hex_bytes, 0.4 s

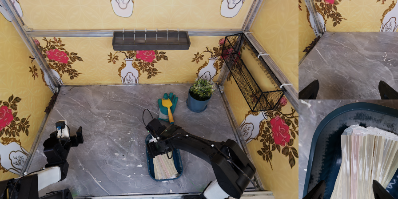R 44 824 344, -17 98 14, 92 10 39, 72. L -397 768 434, -9 27 96, 100 3 9, 92. Camera 882, 0 77 64, 100 0 0

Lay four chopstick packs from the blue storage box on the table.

7FE7FB802800800800363800800800800800800000
